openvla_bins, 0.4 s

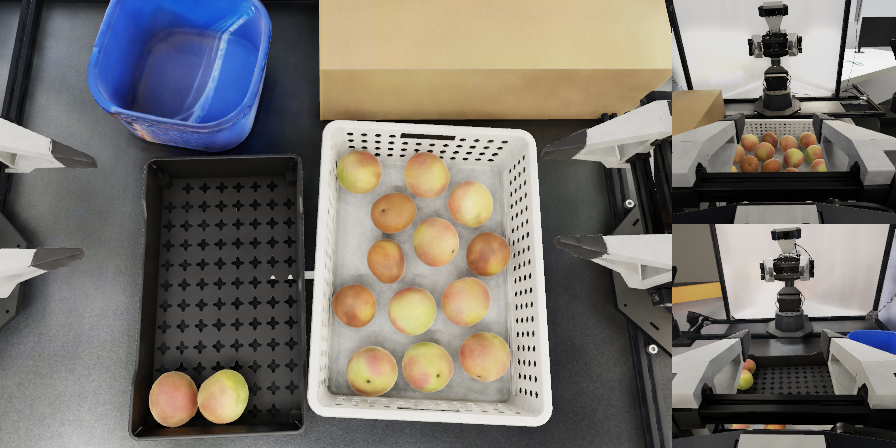R 163 -21 389, -99 -1 -11, -2 -95 31, 61. L -185 -13 387, 100 0 -3, -1 96 -26, 61. Camera 691, 2 -28 -96

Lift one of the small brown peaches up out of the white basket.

111 138 144 126 168 112 255 130 130 134 164 126 128 255
